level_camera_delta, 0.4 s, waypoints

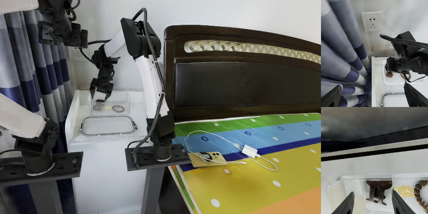R -264 376 772, -26 95 15, 96 23 17, 54. L -317 108 624, -25 54 80, 96 1 29, 92. Camera 431, 6 44 89, 99 -14 0

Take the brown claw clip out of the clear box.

R504526489497497497493 L500500500
